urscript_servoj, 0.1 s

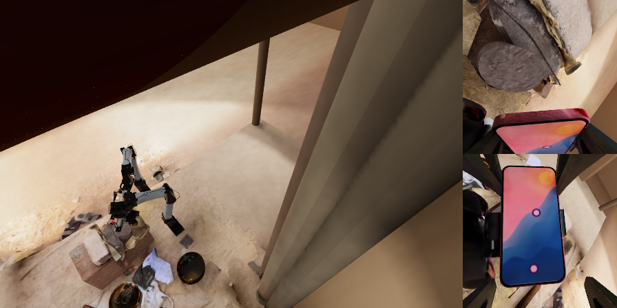R joints 64 59 62 -41 33 -21, 212 -4 437, 78 35 -52, 62 -51 59, 92. L joints -18 74 86 -69 13 -74, 276 101 437, 44 -38 -81, 65 -49 58, 73. Camera 201 1102 1818, -47 -48 -74, -72 70 0
servoj([1.1199, 1.0333, 1.0840, -0.7186, 0.5835, -0.3583]) # right
rq_move(0) # right
servoj([-0.3078, 1.2842, 1.4951, -1.2002, 0.2324, -1.2934]) # left
rq_move(54) # left

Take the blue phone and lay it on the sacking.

servoj([1.0827, 1.0740, 1.0713, -0.6784, 0.5329, -0.4011]) # right
rq_move(167) # left
